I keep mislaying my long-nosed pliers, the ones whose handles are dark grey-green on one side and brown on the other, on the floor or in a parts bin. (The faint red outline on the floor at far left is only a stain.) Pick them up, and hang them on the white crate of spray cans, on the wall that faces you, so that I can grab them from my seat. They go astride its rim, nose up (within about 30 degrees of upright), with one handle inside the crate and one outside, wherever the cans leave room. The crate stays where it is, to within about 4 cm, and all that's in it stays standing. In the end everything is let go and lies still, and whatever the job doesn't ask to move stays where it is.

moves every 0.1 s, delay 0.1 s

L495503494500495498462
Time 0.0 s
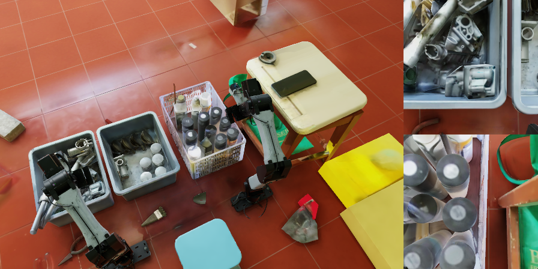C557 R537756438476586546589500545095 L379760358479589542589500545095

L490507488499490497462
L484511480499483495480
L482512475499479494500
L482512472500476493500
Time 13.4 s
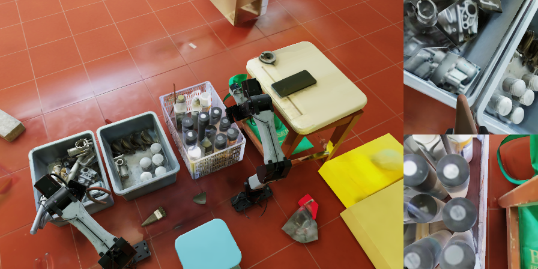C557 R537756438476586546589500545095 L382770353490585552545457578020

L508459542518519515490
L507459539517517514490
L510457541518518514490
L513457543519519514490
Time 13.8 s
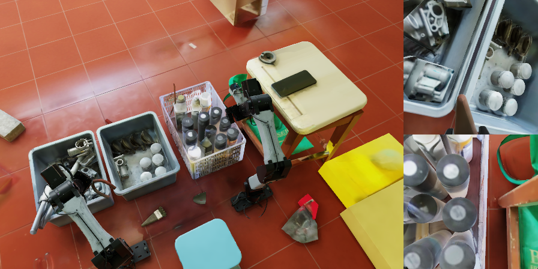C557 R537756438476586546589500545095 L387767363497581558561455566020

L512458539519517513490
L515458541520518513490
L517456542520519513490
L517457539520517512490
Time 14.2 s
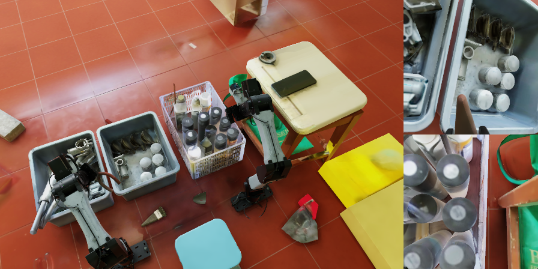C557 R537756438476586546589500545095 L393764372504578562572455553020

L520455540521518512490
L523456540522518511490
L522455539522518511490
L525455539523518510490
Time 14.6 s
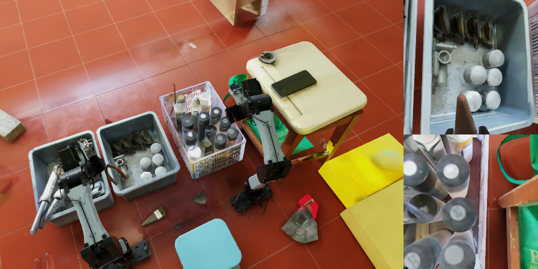C557 R537756438476586546589500545095 L401762380512575565582455537020

L527454539523519509490
L528454537523518509490
L531453537524519508490
L532453536524518508490
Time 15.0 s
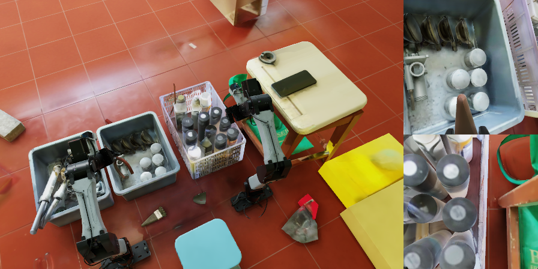C557 R537756438476586546589500545095 L410760389521572566588456520020

L532453535524518507490
L535452535525518507490
L537453533526518506490
L538452531526518505490
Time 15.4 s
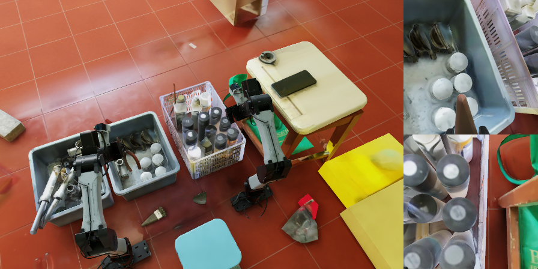C557 R537756438476586546589500545095 L420758396530569566591458502020

L540452530526518504490
L541451530527518504490
L542451529527518504490
L544451527527518503490
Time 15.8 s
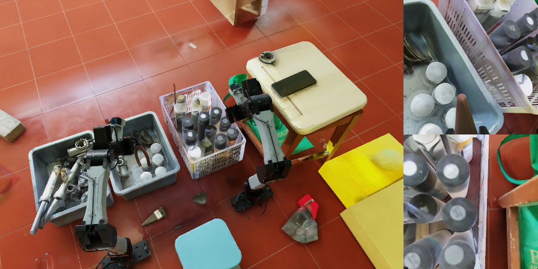C557 R537756438476586546589500545095 L433758402539565565591461484020

L544450526528518502490
L545449524528518501490
L547449522528518501490
L548449521528518500490
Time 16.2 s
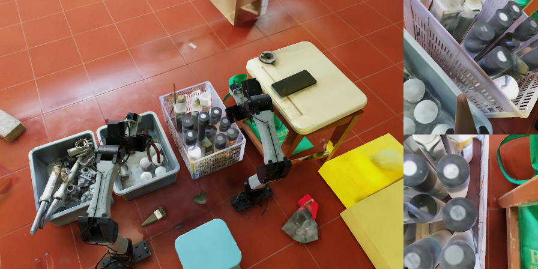C557 R537756438476586546589500545095 L446757407549562562587465467020

L549449519529518499490
L534450516526514498490
L534449514526513498490
L539448513527514497490
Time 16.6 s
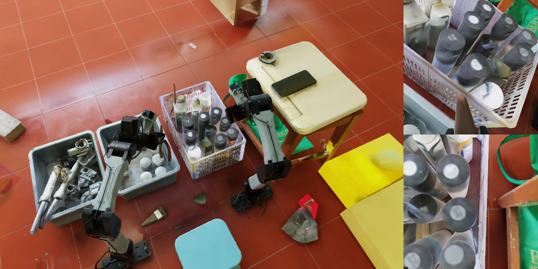C557 R537756438476586546589500545095 L459757410557558558582469451020

L547448513529516497490
L538450511526514497490
L538450510526514496490
L539449508527514495490
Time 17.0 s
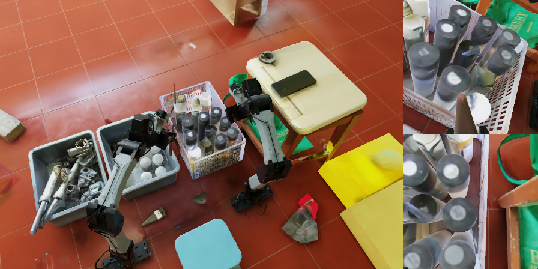C557 R537756438476586546589500545095 L470757411563555555575473440020

L546449507529515495490
L539449506526513494490
L540450505526514494490
L541450504527514493490
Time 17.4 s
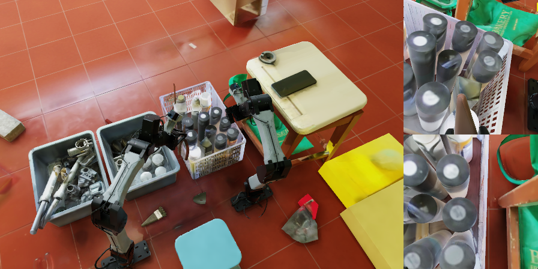C557 R537756438476586546589500545095 L483757411570552550567478429020

L547450503529515493490
L539450502527513492490
L540452500526513492490
L537452500526512491490
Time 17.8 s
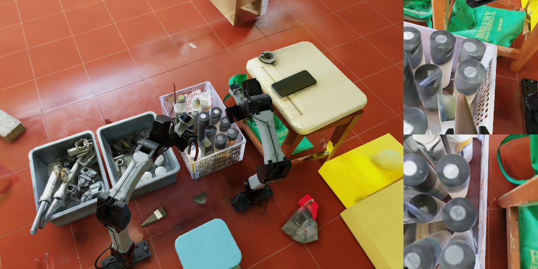C557 R537756438476586546589500545095 L494759410575548545558484420020

L538454500527512491490
L531454501525510491490
L527458500523509491490
L522461501521508490490
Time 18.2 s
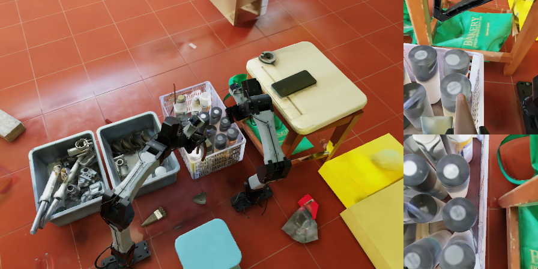C557 R537756438476586546589500545095 L503759408579544542550490414020

L520464501520508491490
L519467500519507491490
L518466500518507491490
L514463500518506491490
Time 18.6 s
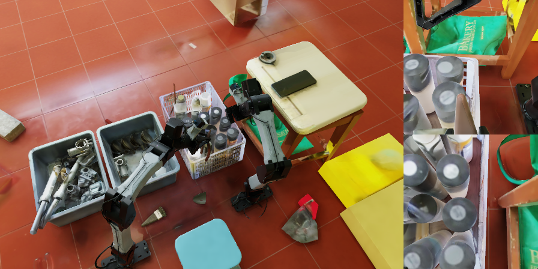C557 R537756438476586546589500545095 L507760408582542540546493412020

L512463502518505491490
L510465502517504491490
L510467501516504491490
L510468501516504492490
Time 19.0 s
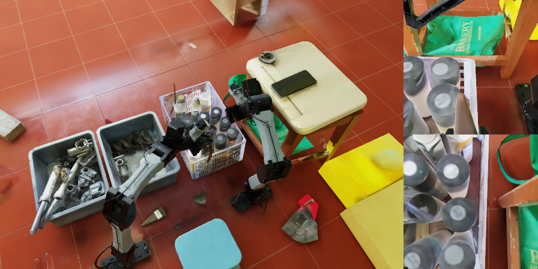C557 R537756438476586546589500545095 L509762407583541539545495411020

L509464501516504491490
L508461502517504491490
L507459503516503491490
L507458503516503491490
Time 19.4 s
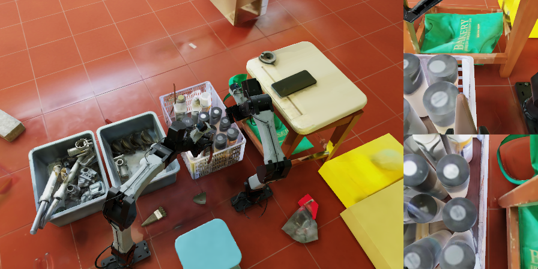C557 R537756438476586546589500545095 L510764407583541538544495410020

L507458502516503491490
L507458502516503491490
L506459502515503491490
L506459502515503492490
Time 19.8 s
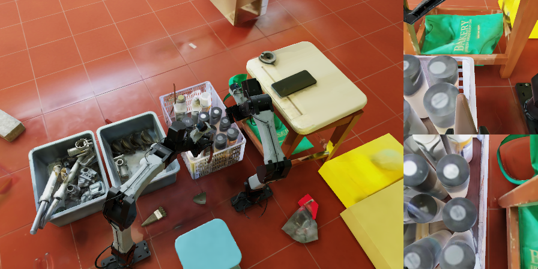C557 R537756438476586546589500545095 L510764407583540539544495410020

L506459502515503492490
L506459502515503492490
L506459502515503492490
L506459502515503492490
L506460502514503492490
L505462502513502492490
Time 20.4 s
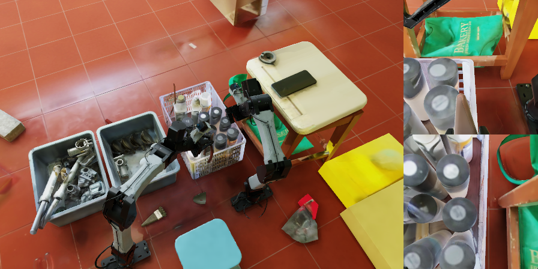C557 R537756438476586546589500545095 L510763407584539539543497410020

L504466502511501493490
L502469501510501494490
L502471501509501494490
L501472501509501495490
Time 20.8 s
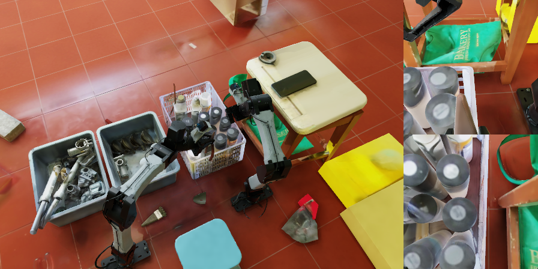C557 R537756438476586546589500545095 L511761407585536539542499409020

L501472501508500495490
L501473501508500495490
L501473501508500495490
L501473502508500495490
L500473502508500495490
L501473501508500495490
L501473501508500495490
L501473502508500495490
L500473502508500495490
L500500500500500500490
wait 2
L500497501
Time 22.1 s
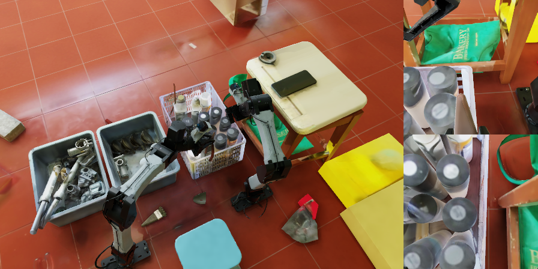C557 R537756438476586546589500545095 L511761407585536538541499409020

L501496501
L501496501
L504498502503500498490
L507501503505500497490
L510507505507500496490
L511512507508499495490
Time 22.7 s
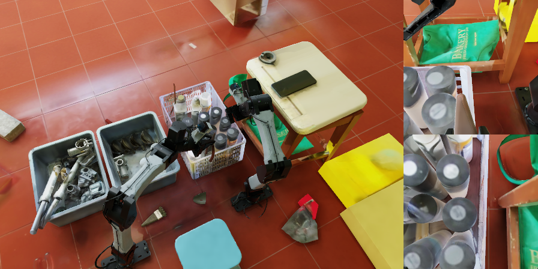C557 R537756438476586546589500545095 L512762406585536538541500409020

L510514509508499494490
L509514511508498494490
L506512511508498495490
L505509510508497495490
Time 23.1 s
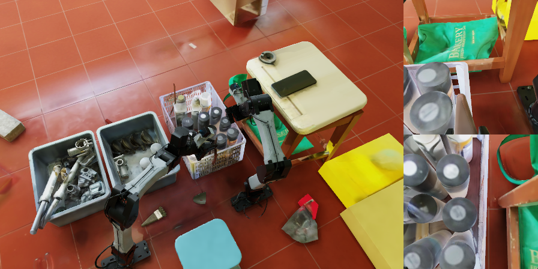C557 R537756438476586546589500545095 L515770406587533537539502408020

L503502509507497495490
L502501509506497496490
L502501508505497496490
L501502508504497497490
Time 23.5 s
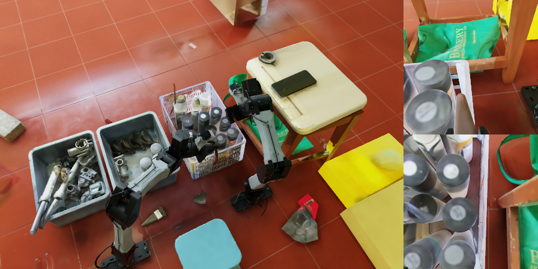C557 R537756438476586546589500545095 L516773407587530538539504408020

L500505507503497498490
L500507507502497498490
L500507507502497498490
L500507507503497498490
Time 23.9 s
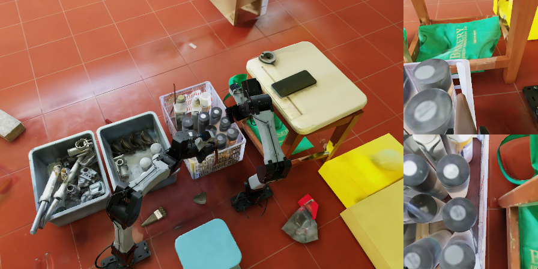C557 R537756438476586546589500545095 L516775407587530538539504408020

L500507507503497498490
L500503506503497498490
L500500506503497498490
L500499506502497498490
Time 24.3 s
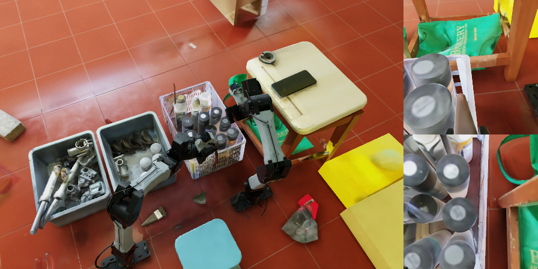C557 R537756438476586546589500545095 L516777407587529539539505408020

L500499506502498498490
L500499506502497498490
L500499506502497498490
L499499506502497498490
L499499506502497498490
L499500506502497498490
L499500506502497498490
L499500506502497498490
L499499506502497498490
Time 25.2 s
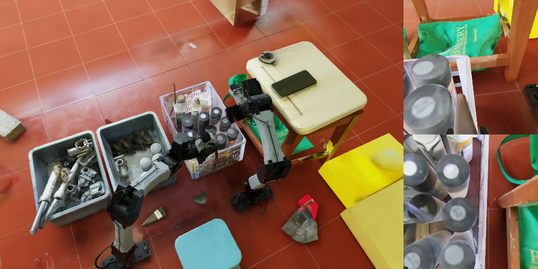C557 R537756438476586546589500545095 L516777407588529539539505408020

L499499506502497498490
L500499506502497498536
L499499506502497498536
L499500505501497499523
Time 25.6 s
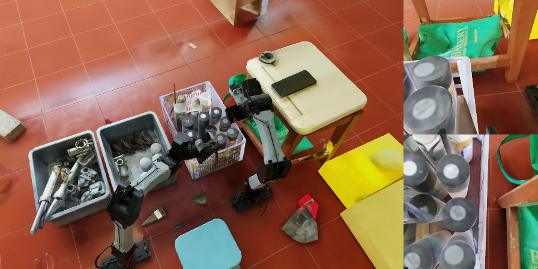C557 R537756438476586546589500545095 L516776408588528539539506408043

L499503505
L498505504
L498505504
L491500502
L484495499
L473487493
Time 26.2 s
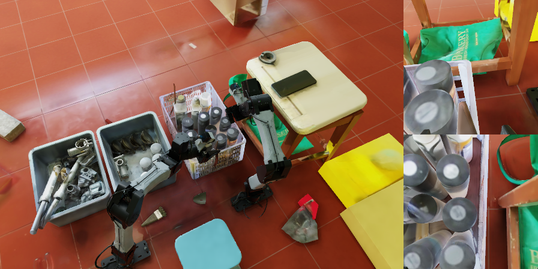C557 R537756438476586546589500545095 L516776408588527539539506408055

L464478487
L456467485
L453464483
L458471482
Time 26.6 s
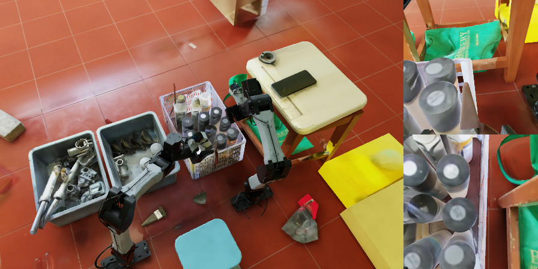C557 R537756438476586546589500545095 L507768404588526541541506409055

L463481482
L470490484496500502500
L474495486495500502500
L482501490496500502500
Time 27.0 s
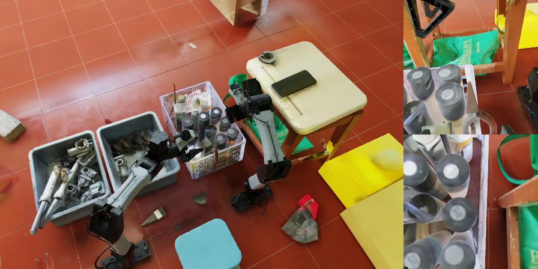C557 R537756438476586546589500545095 L497758400588524541541508409055

L488504493496500502500
L492507496497499502500
L493507498497499502500
L493505499
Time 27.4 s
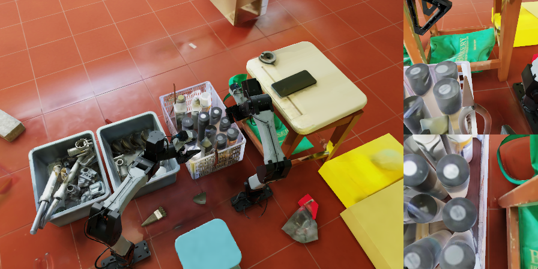C557 R537756438476586546589500545095 L495757398588525540540506408055

L493504499
L493503500
L493502500
L493502500
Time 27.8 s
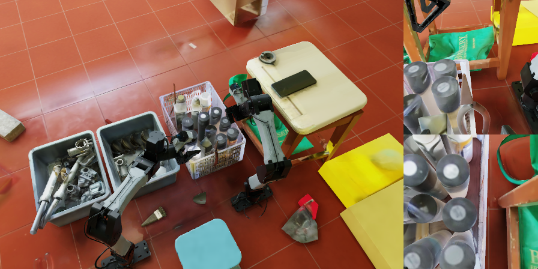C557 R537756438476586546589500545095 L495758398588526539539506408055

L493502500
L493502500
L493502500
L493502500
L493502500
L494502500
L495501500
L498500500
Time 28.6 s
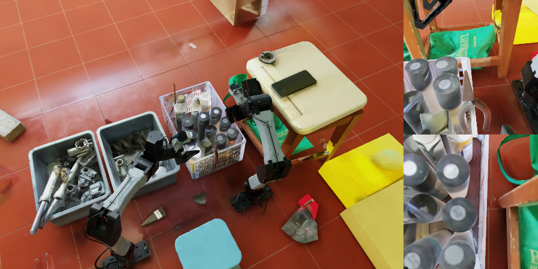C557 R537756438476586546589500545095 L494758398588527540540505409055

hold
hold
hold
hold
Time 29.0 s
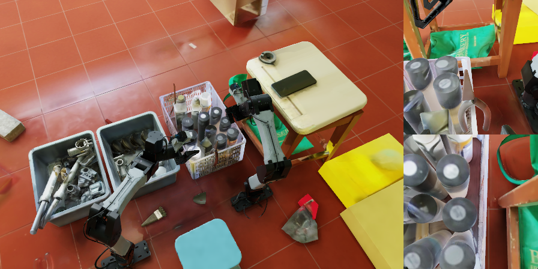C557 R537756438476586546589500545095 L494758398588527540540505409055

hold
hold
hold
hold
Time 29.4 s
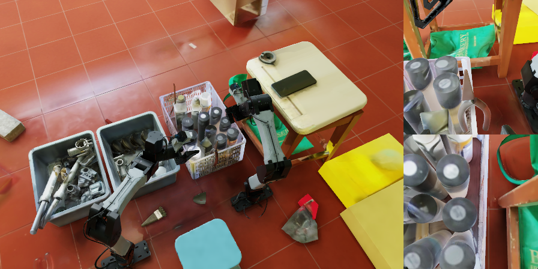C557 R537756438476586546589500545095 L494758398588527540540505409055

hold
hold
hold
hold
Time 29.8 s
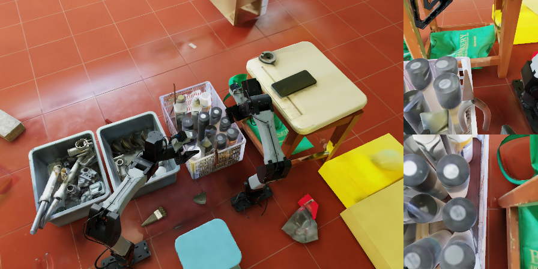C557 R537756438476586546589500545095 L494758398588527540540505409055

done
